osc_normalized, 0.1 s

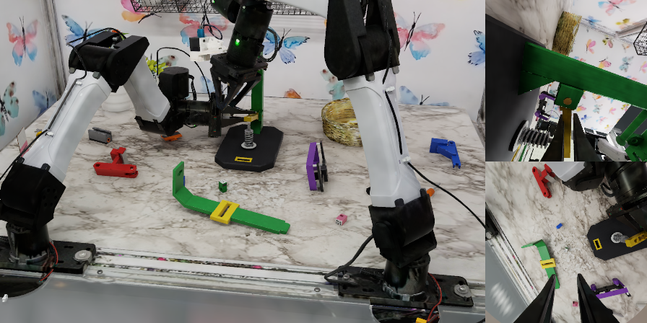R 285 17 189, 0 30 -95, 87 -46 -14, 30. L 471 -4 74, 5 -100 -4, 33 -2 95, 10. Camera -722 -154 617, 87 12 -48, 14 -99 0

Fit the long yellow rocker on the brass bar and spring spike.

[0.000, 0.000, 0.000, 0.000, 0.000, 0.000, 0.34, 0.016, -0.003, -0.005, -0.002, 0.001, -0.012, 1.00]
